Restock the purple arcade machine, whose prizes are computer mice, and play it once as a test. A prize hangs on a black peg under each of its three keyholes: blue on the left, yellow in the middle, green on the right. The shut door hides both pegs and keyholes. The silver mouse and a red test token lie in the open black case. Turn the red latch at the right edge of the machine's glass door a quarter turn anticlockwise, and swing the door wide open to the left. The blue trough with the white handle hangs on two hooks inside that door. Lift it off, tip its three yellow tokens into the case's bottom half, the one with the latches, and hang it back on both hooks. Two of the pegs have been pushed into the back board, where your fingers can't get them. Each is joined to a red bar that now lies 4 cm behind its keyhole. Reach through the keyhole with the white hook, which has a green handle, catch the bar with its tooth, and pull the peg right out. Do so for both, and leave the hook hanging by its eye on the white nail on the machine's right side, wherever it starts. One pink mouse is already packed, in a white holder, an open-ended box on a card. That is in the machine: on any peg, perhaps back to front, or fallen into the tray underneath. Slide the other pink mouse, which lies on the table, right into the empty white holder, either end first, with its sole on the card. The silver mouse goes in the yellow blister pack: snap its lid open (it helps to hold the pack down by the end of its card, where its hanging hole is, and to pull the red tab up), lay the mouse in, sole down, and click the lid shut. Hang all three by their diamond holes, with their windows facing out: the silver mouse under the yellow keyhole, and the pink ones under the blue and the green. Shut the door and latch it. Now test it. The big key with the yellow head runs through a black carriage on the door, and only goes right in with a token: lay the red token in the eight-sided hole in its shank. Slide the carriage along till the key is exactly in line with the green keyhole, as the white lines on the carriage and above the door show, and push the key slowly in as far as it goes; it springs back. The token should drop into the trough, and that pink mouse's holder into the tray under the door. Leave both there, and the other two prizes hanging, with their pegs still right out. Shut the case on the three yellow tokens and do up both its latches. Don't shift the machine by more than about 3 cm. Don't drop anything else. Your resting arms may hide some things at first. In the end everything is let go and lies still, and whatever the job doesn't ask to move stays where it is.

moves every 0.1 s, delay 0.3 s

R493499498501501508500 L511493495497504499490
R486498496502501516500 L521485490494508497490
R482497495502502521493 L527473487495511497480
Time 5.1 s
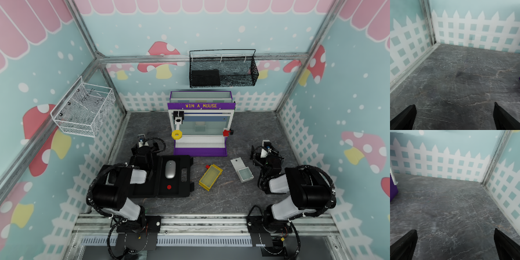C552 R595698370514515598598485489092 L428696379471528592596505529092

R483496494502503523493 L527466488496511497485
R488495494502505522500 L524472491495510498492
R490498494502505521495 L522474492493511499485
R490499493502505521495 L521473492493512500486
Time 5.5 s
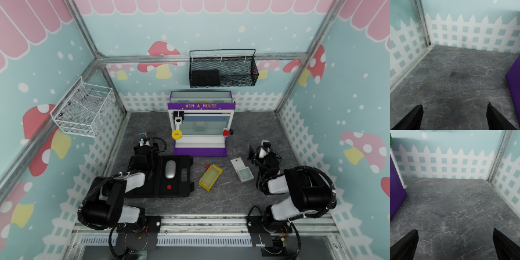C552 R589697369510515598599499490086 L434687375479528594598503521069

R490499493502505521500 L521469492494512501492
R489496494503505521500 L522466492495513502485
R489494495503505521500 L522466492494513502485
R490494495503505520500 L521466491494513502492
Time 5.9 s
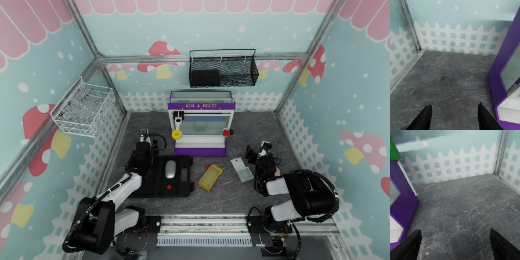C552 R584698368510516598598518487081 L440676373489530595599501511055

R490493496503505520492 L522465491493513502486
R489492496504504520492 L523464489493514501486
R489492497504504519500 L522466489493513501492
R487489499505504520500 L525468489491513500485
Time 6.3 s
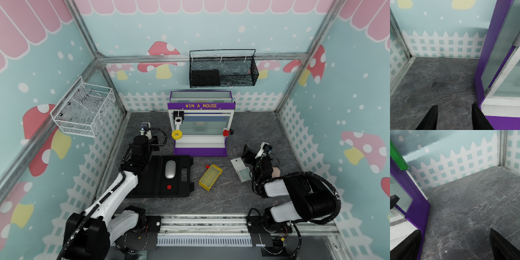C552 R578697367509515598592536486078 L446663372500533595600502499034

R486485500506504521500 L530470490489513499485
R487483501507504520500 L529476492489511498492
R488483502507504520492 L531482494488510498493
R487483502507504520492 L532486494487510498493
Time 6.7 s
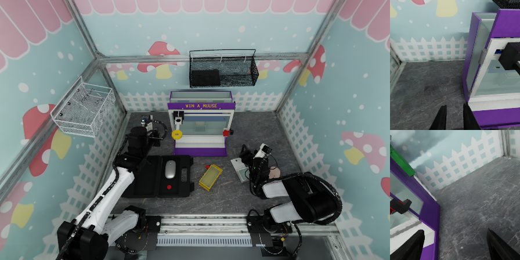C552 R573696366508514599585551486074 L453650370512537592599501486013

R486484502507504520500 L534483496488510498500
R486485501507503520500 L536482497490510499496
R487487501506504520500 L538485498491510499500
R487488501506503520500 L539488498491510500500
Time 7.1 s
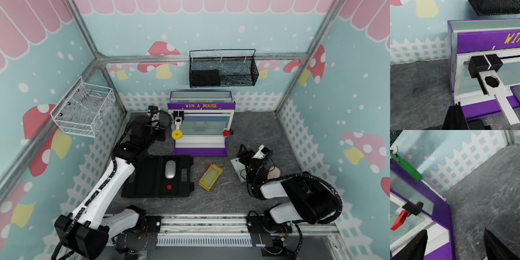C552 R567694366507512599575565487067 L464642370523544587597498475001

R486487501506503520492 L540491500491510501500
R486487501505503521492 L541492500492510502500
R486487500505503520500 L540493500493510502500
R485487500505504520500 L541496500494511503500
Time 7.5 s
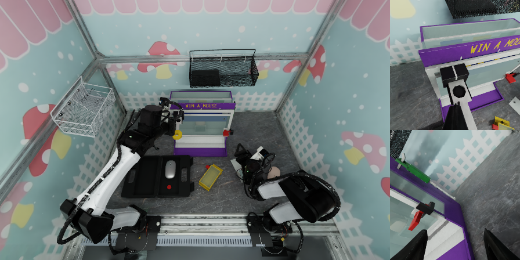C552 R561693365506510599563577489063 L477637371533550580593496464000

R485489500505504520500 L541498500494511504500
R486490500505504520500 L541498500495512505500
R487490500505504520492 L542500500496513506500
R487489499505503521492 L541502499496513506500
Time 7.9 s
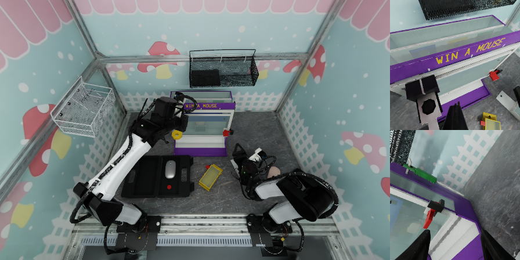C552 R555690364505508600549587491059 L491634373540555573589496454000

R486488499505503520500 L540504499496513506500
R486489499504503520500 L540506498496513507500
R485490499504503520500 L541507497496513507500
R486491499504503520500 L539508496496513507500
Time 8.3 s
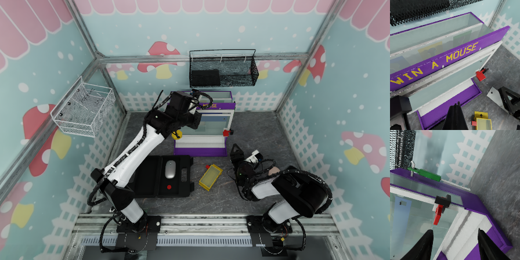C552 R551689364505506600535593493052 L503634374546559567583498445000

R485493500503502518493 L535504499498511505500
R485493501503501517493 L527501501499508503500
R486493501503501515500 L522498502500506502500
R487494501503501513500 L518498502501504501500
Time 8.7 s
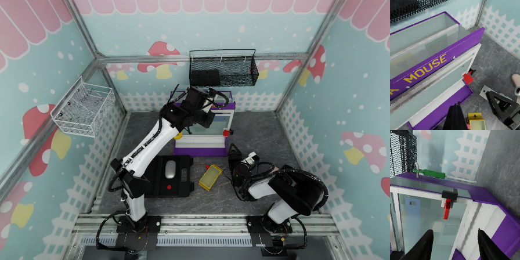C552 R545687363505504600517598496049 L519635375551563558575500434000

R491495501502501510500 L512500500500504501500
R493495505502501507500 L506503498499503502500
R495496508501501505500 L502503498
R495497510501501503500 L501502498
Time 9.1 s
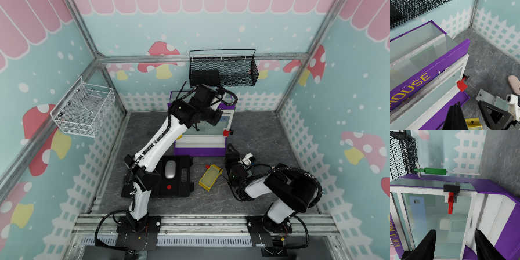C552 R540686363504502600505600498045 L526634376554562557572501431000

R496498511 L500502499
R496499511 L501502499
R497499512
R497499511 L501502499
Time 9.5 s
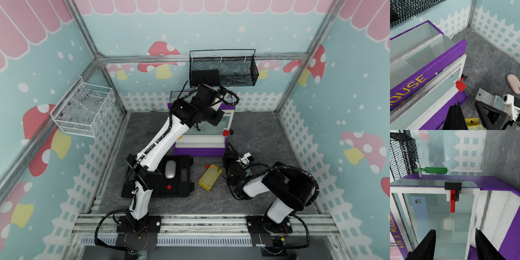C552 R539685365504501600502600499045 L526634376554563557572501430000

R496499508
R496499505
R497498503
R497498503
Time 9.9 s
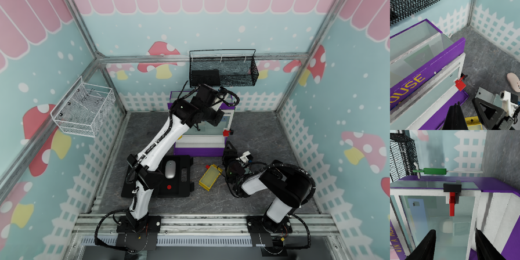C552 R539685368505502600502600498045 L526634376554564555571502429000

R497498503
R498498503
R499499502
hold
hold
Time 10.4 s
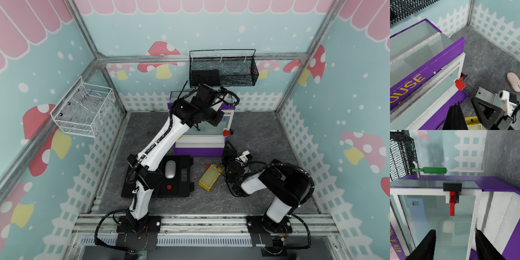C552 R538685368505501600502600499045 L526634376554563555571502429000

hold
R498501511499498500500
R495502522499497500500
R496503529498497500500
R495505526498497499500
R496505518498497499500
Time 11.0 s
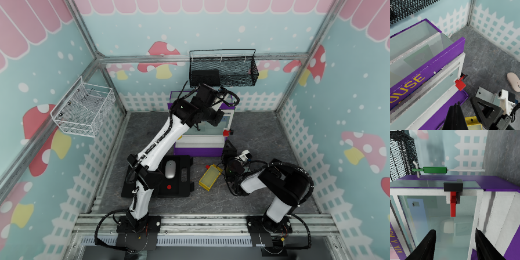C552 R538684372504500600500600500045 L526634376554563555571502429000

R497505515498498498500
R498504513
R499503512
R499504507
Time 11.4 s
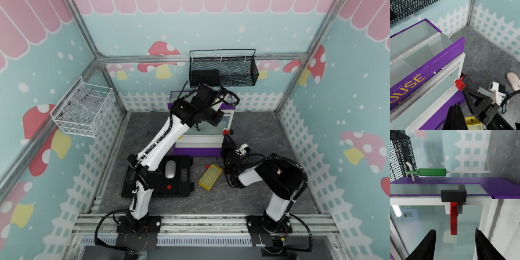C552 R538684379503501600500600499045 L526634376554563555571502429000

R499503506499499499500
R499502506
R500500508500500500500
R500499508
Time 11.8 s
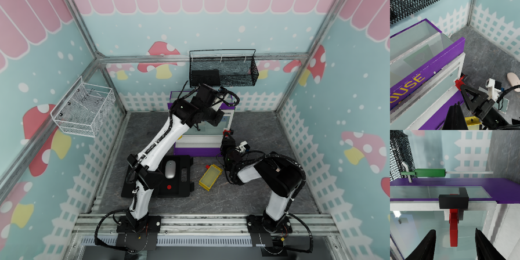C552 R538684382503501600500600499045 L526634376554563555571502429000

R500500506500501500500
R500501504
R500502502
R501502501
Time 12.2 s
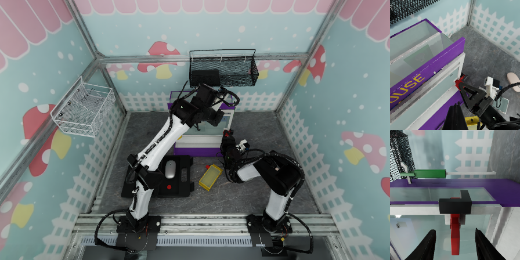C552 R538683385503500600499600500045 L526634376554563555571502429000

R501502500
R501502500
R500502500
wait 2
R500501500500500500460
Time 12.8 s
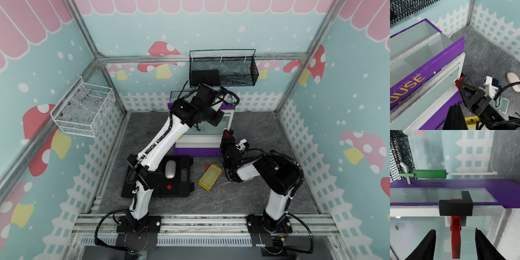C552 R538684385503500600499600500045 L526634376554563555571502429000

R500501500500500500460
R500500500500500500477
R500501500500500500492
R500501500500500500492
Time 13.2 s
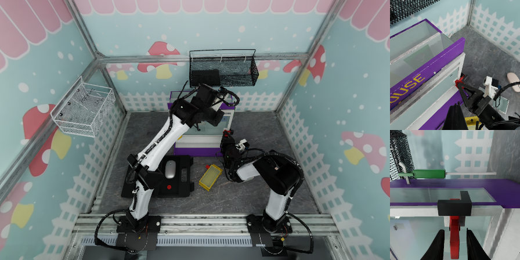C552 R538684385503501600500600499009 L526634376554563556571502429000

R500500500500500500492
R500500500500500485492
R500501500500500470492
R500501500500500457492
R500500500501501449492
R500500500501501445492
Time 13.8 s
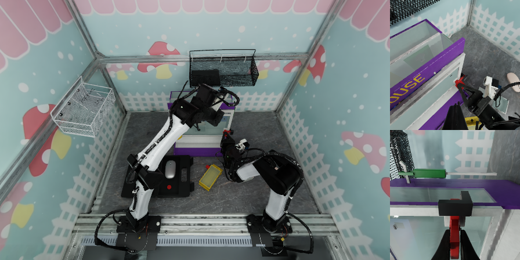C552 R538684385503500600508600499009 L526634376554563556571502429000

R501500500501501443492
R500500500501501442492
R500500500501501441492
R500500500501501441492
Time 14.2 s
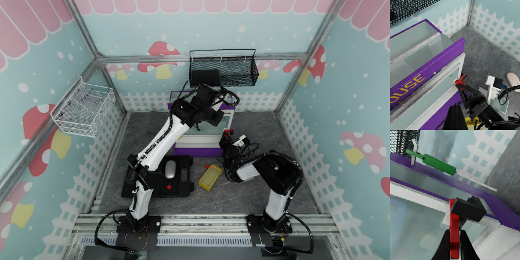C552 R539686385503500600546589499009 L526634376554563556571502429000

R500499500501501441492
R500499500501500442492
R500499500500500442492
R500499500500500457492
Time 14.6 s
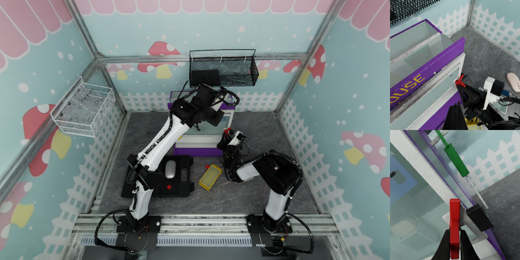C552 R542687385503498600588547498009 L526634376554563556571502429000

R500499500500500472492
R504497485500507485492
R508495471501514493492
R512494468501517496492
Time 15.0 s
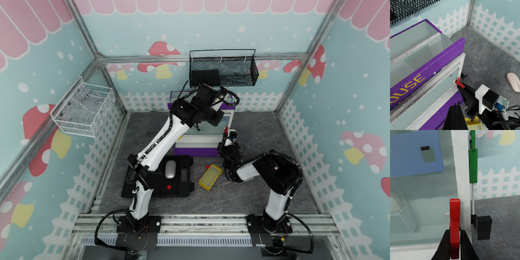C552 R544687385502498600600507498009 L526634376554563556571502429000

R510495460501517498505
R507495457501516499500
R504496452501514499500
R501496450500511499500
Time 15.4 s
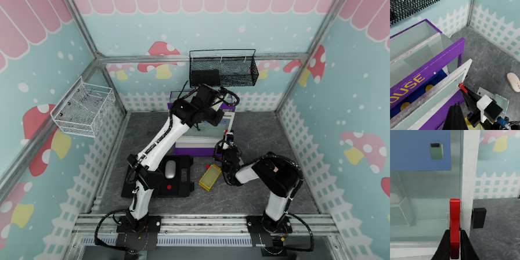C552 R543687378511498599599501489009 L526634376554563556571502429000

R505496464500508499500
R504496467500507499506
R503496470500506500500
R501496467500505500500
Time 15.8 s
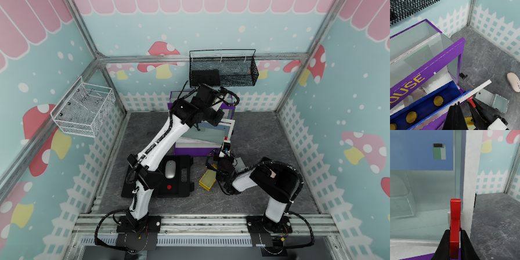C552 R540687366520498598598500480010 L526634376554563556571502429000

R504496474500504500500
R502496479500502499500
R501497482
R499497482
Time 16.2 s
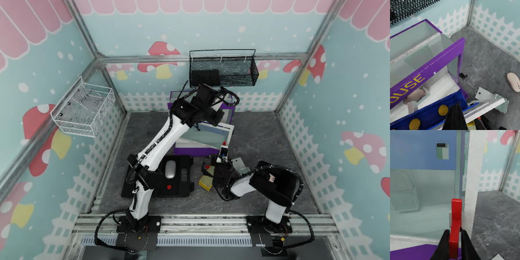C552 R537687360523498597597500477011 L526634376554563556571502429000

R498497484500500499500
R497498485
R495498486500499499500
R493498486
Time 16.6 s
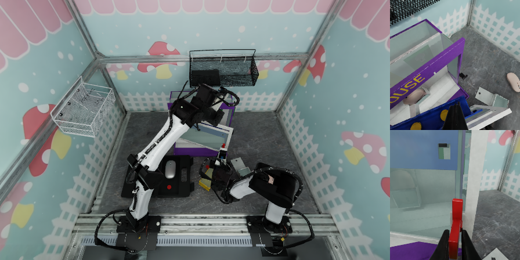C552 R536687357524498597597500476012 L526634376554563556571502429000

R493498487500498499500
R494498489500497499500
R495498490500497499500
R495498491500497499535
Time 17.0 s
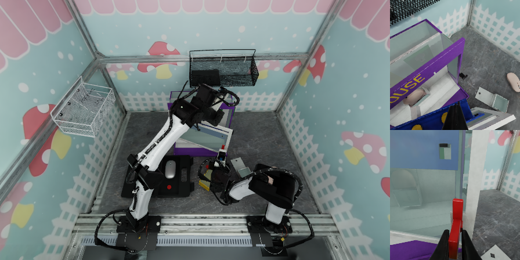C552 R535687355525498597597500475012 L526634376554563556571502429000

R495498491500497499535
R497498493500497499521
R502499497
R504498499
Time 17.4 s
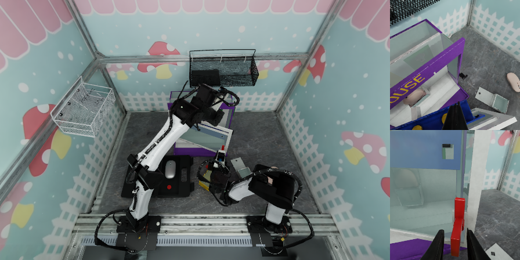C552 R533687354522498597598499478045 L526634376554563556571502429000

R502496499
R501496500
R500498500
hold
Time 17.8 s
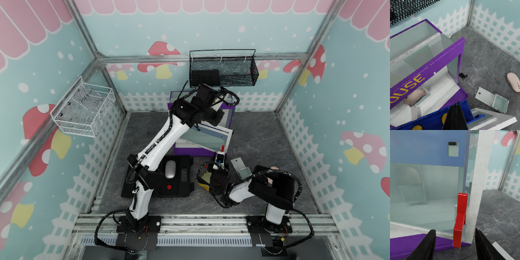C552 R534687353521498598598498479045 L526634376554563556571502429000

hold
hold
R498501495500495499500 L505500515503498497500
R497501490500489500500 L509500530506497494500
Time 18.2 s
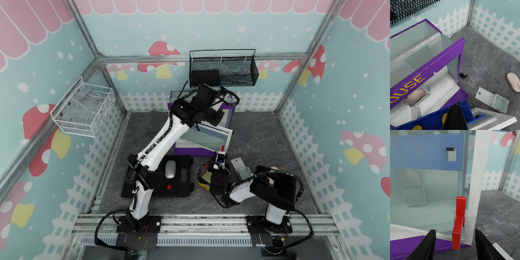C552 R534686353521497598598499478045 L526634376554563556571502429000

R494500486500485500500 L513501541509496492500
R497502482497481502500 L511515539505496496500
R500507479493478503500 L506527533500496500500
R515510482489485505510 L505531518496498503500
R525513488486493508510 L504529506495500505500
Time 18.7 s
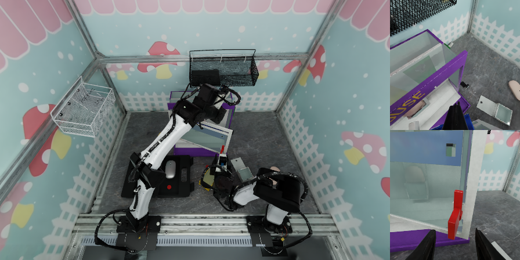C552 R535687350513498599599497487045 L530635382556558559572502430000

R533517492484499508505 L502522498494501505500
R539522496481503510507 L500512495496500503500
R544524498480505511507 L499508495497500502500
R535516503482505514509 L493507482495501505500
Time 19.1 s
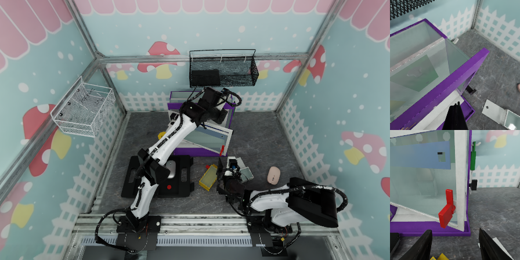C552 R540684343497505600600509502055 L532645388553562558572502431000

R525508507485504515506 L488506468492503507500
R513505507488502512500 L486502464492503507500
R507498510488502515505 L480493456492503508500
R507494512487502518505 L475491452491503509500
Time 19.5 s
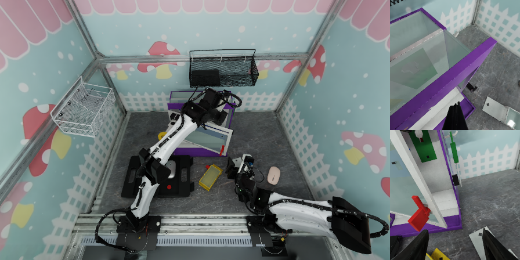C552 R553685343502518598597525494066 L532650386551567555572502431000

R505494510489502516500 L477492459492503508500
R504495510488501517505 L474493456492503508500
R503496510487501517505 L472495454491503508500
R504493511488502516500 L473496455492503508500
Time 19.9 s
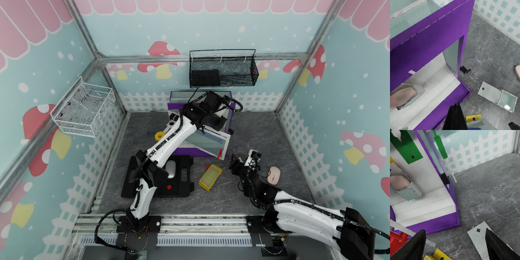C552 R556683347502527596591539487071 L529648376548573549570502428000

R502489513489502518505 L470494453494503506500
R500489514487502519505 L468494453496503503500
R500492512488502517500 L470496460497502502500
R498489513489502517505 L469496463
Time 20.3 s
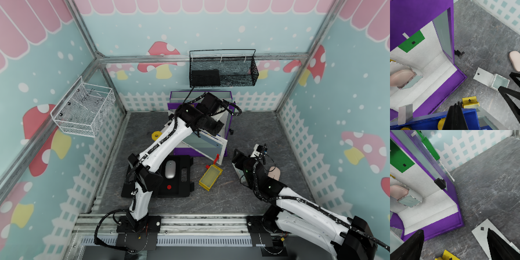C552 R557681349500535594585549481076 L524647367545577544568502427000

R497489513490502517505 L470497467499501501500
R499487517490503517500 L466501465
R499485518490503517505 L460503466497499503500
R500485518490504517505 L456504469497497503500
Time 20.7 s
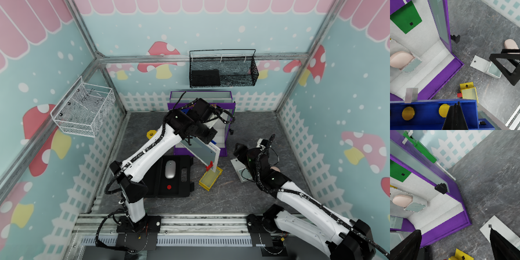C552 R558677354496545589574561473084 L514645355545579542567502426000

R500485518490504517500 L453505472497496503500
R499490512492503513500 L464505478497497503500
R499490513492503512500 L461507480496495504500
R500490516491504512500 L459509480495494505500
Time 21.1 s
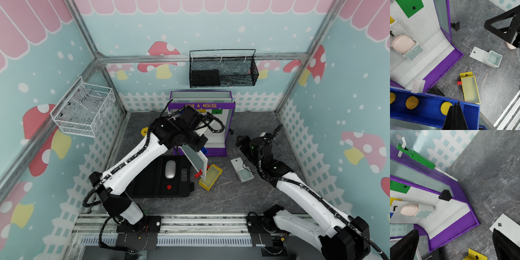C552 R558672359492551586562570464088 L504645346545579542567501426000

R502486522490505514500 L451512476494493505500
R501488517493504512500 L456512479494493506500
R500489517492504512500 L454512480494491505500
R499490520490504513500 L452513482494490505500
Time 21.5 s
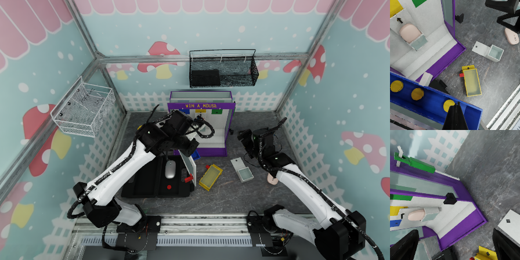C552 R558668364490556582553573457088 L495645342544579544569501428000

R500486526490505515500 L447513483494488505500
R500486528490506516500 L443513484494486505500
R499488527489505517500 L443513486494484505500
R498490526489505516500 L448513488494484505500
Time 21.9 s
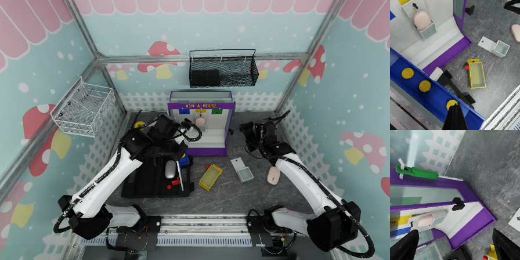C552 R558664370487560579544575451088 L485645339541579546574501433000

R498490528488505517500 L447513491494483504500
R497490529486505518500 L447513494494481504500
R498492524488504516500 L456513494494484503500
R498494525487504517500 L458512496494484503500
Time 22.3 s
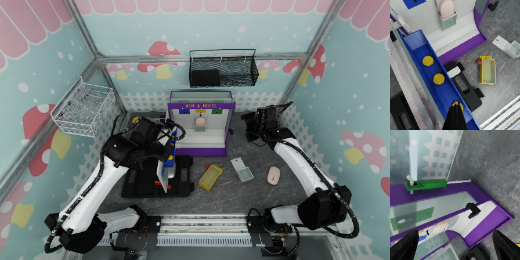C552 R558658380480564574529576442088 L469645339532579552585501447000

R498496525486504519500 L457511499495483503500
R499496522488504516500 L464510498495486502500
R500496523490504515500 L465507503497486502500
R500496523490504515500 L466502509498486501500
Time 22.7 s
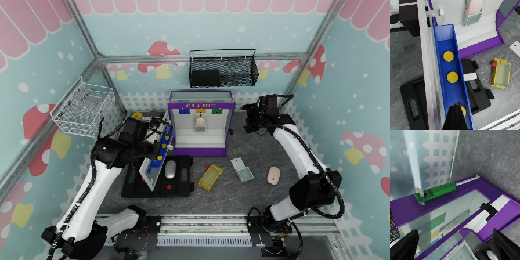C552 R557653390473567569514574434088 L456645341522579557593501464000

R501493526492504514500 L466500512499486501500
R498502531495503509500 L465500517500485501500
R492513532497502504500 L465498519501485501500
R491514527 L470496516502488501500
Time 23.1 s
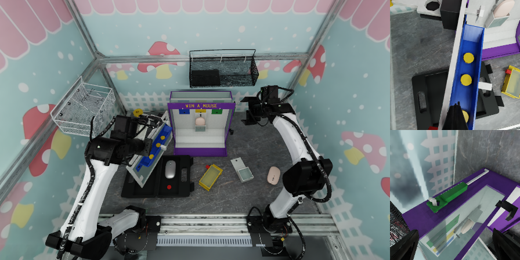C552 R557649398466566567502572430088 L445646345512581558598500480000

R495511519 L472495517502489501500
R497503511 L474495518502490501500
R498496508 L474495519502491501500
R498496507 L475495520502491501500
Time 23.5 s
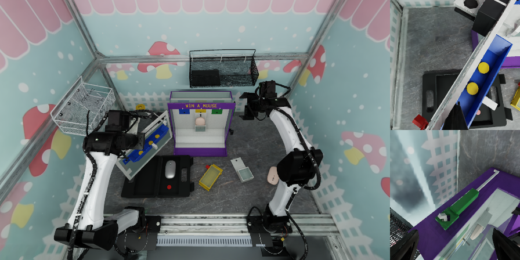C552 R556653405465568565499569427088 L437647351504581558600500493000

R498496507 L479495518502493501500
R498498507 L481494518502494501500
R499499506 L482494517502495502500
R499503504 L483494517502495502500
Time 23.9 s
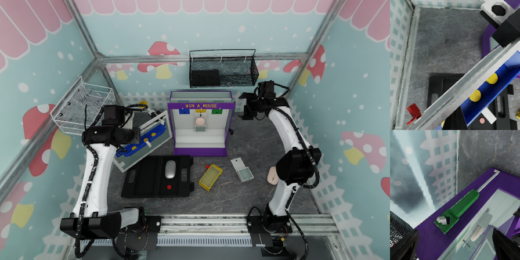C552 R556653406465567565499569428088 L430648357499582558600500502000

R500504502 L484495515501495501500
R500502501 L484497513500496501500
L487497508500496501500
L491497503
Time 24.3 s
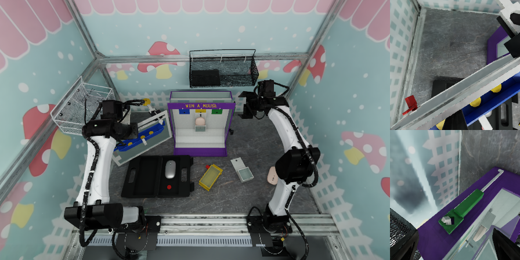C552 R555652407465567566498570428088 L427648363496582557600500507000

L498497494501500501500
L502497488500501501500
L504498485
L505499482499502501500
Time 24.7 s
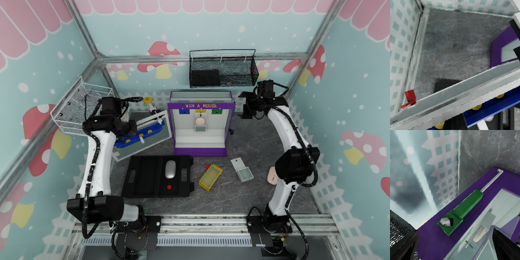C552 R555653407465567566498569428088 L425649365495583556600500509000

L505501482
L505502482
L504503484497502501500
L503500485499501501500
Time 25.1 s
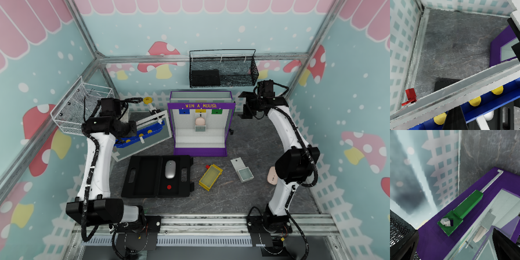C552 R556653407465567566498570428088 L425648364495582557600500509000

L502497485
L502496485501500501500
L501497487
L500500488
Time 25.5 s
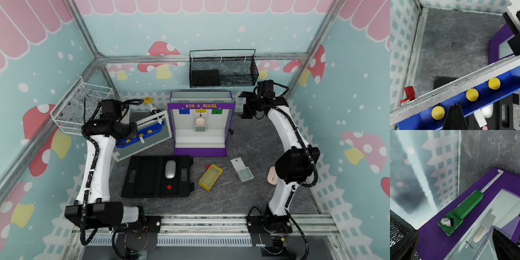C552 R556652407465567566498570428088 L426648362496582557600500507000

L500501491
L500502492
L500501492
L500501492
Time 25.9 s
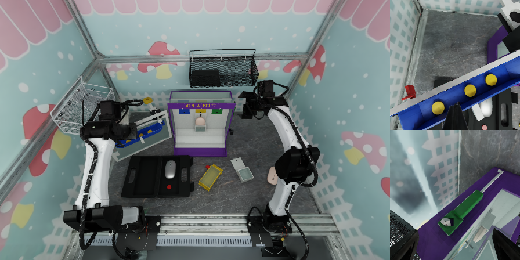C552 R556652407465567566498570428088 L427647360496581558600500507000

L500501494
L500501496
L500502498
hold
